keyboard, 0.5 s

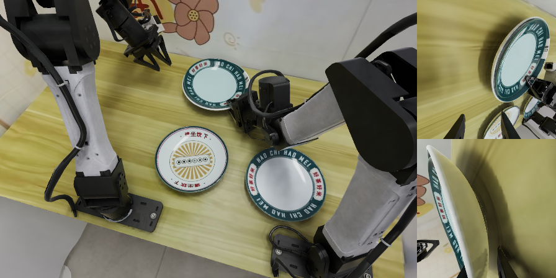R 65 530 426, -49 53 69, 29 85 -45, 24. L -135 454 517, 55 83 -10, 82 -56 -11, 40. Camera 551, 0 86 51, 100 0 0

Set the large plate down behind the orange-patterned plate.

R> d1 r16 z31
